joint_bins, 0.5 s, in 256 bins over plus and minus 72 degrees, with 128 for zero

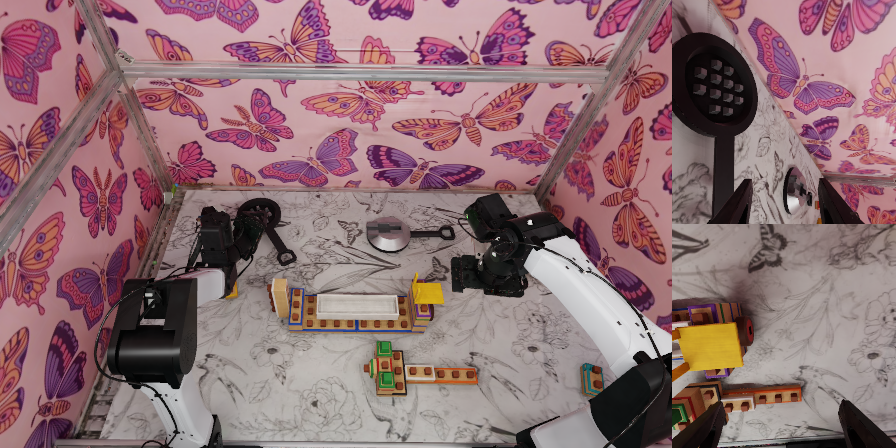R joints 18 88 83 -75 5 24, 290 -223 189, 20 -2 -98, -9 -100 1, 83. L joints 0 104 52 31 19 -65, 502 251 141, 89 -32 -33, 19 -41 89, 48. Camera -116 71 879, 64 -1 -77, 0 -100 1

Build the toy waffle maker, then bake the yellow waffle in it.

71 113 96 151 111 84 154 103 138 154 88 68 149 133
